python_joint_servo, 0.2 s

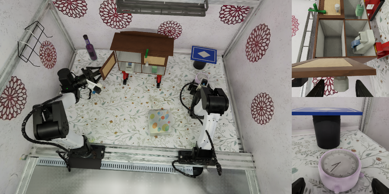R joints -2 130 37 84 15 2, 465 -365 43, 95 -29 -12, -30 -96 0, 93. L joints 15 91 42 40 63 99, 399 250 212, 65 -76 -7, -3 6 -100, 45. Camera -122 -21 935, 46 1 -89, 5 -100 1
right.servo_j([-0.043, 2.277, 0.639, 1.467, 0.261, 0.043])
right.gripper.move(0.093)
left.servo_j([0.256, 1.593, 0.724, 0.700, 1.101, 1.727])
left.gripper.move(0.045)

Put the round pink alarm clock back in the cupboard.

left.servo_j([0.278, 1.570, 0.709, 0.668, 1.128, 1.744])
left.gripper.move(0.046)
